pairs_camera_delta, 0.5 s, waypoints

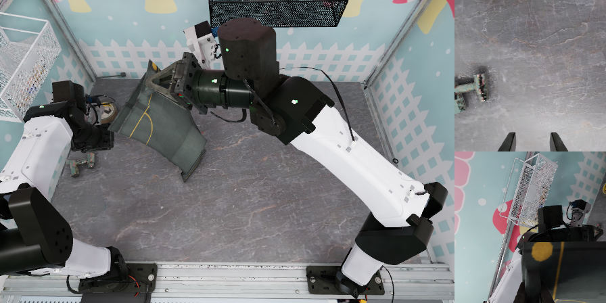R -128 -120 449, -94 -15 30, 27 20 94, 11. L -357 -22 745, -5 18 98, 99 -11 7, 31. Camera 781, 1 -50 -87

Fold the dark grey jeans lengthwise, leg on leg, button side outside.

R: position x=+23 y=+36 z=+43 rotation rx=+1.3 ry=+3.3 rz=+1.4 grip=-11 | L: position x=+0 y=+0 z=+0 grip=+1
